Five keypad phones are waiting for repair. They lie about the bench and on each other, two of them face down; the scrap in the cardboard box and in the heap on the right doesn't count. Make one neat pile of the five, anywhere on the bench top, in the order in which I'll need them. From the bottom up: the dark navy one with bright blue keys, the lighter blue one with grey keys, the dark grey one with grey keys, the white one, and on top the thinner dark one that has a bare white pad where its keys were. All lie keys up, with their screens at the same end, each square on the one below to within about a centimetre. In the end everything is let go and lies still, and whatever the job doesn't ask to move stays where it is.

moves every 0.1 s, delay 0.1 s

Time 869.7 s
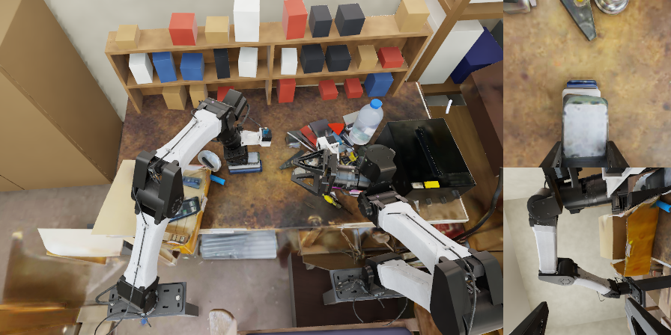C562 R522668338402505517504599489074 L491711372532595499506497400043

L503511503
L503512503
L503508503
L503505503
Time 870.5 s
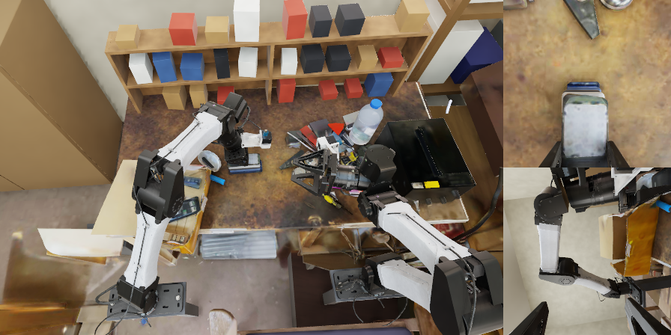C562 R522668338402505517504599489074 L492715372532595500506498400043

L502502501
L503502501
L502502501
L502502501
L502502501
L502502501
L502502501
L502502500
L502502500
L502501500
L502501501
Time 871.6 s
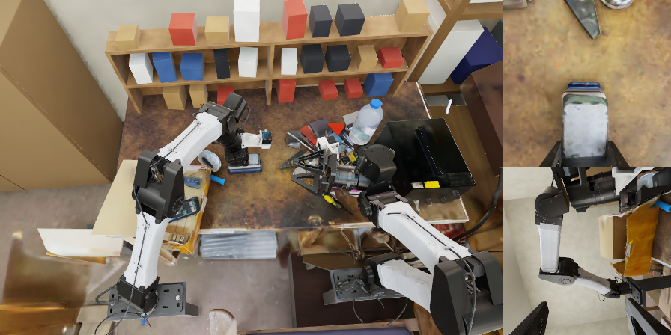C562 R522668338402505517504599489074 L492715372532595500506498400043

L502501501
L502501501
L502502501
L503503502
L503504502
L502504501
L502502501
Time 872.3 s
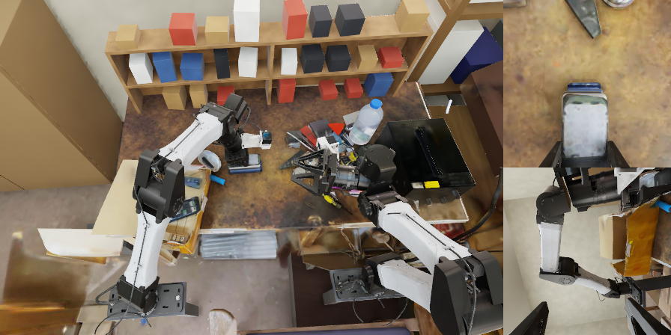C562 R522668338402505517504599489074 L492716372532595500506498400043

L502501501
L502501501500500500523
L502501500500500500523
L502501500500500500515
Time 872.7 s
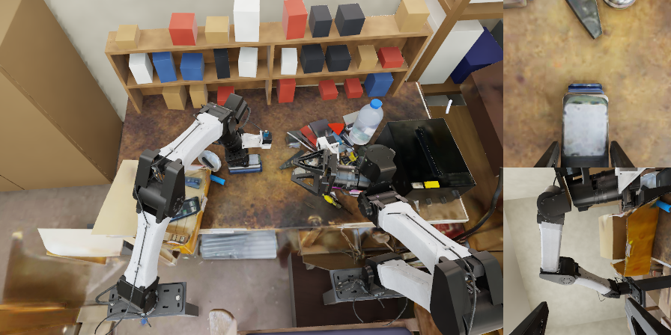C562 R522668338402505517504599489074 L492716373532595500506498400057

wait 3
L500489500
L499479501
L497460501
L496446499
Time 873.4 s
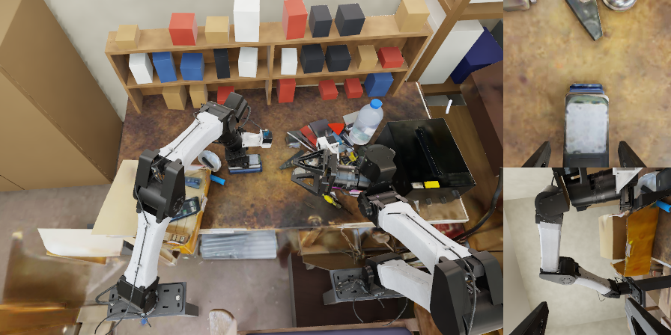C562 R522668338402505517504599489074 L492714374533594501506499400064

L490450495
L484460490497500501500
L481478487495500503500
L482483488495500503500
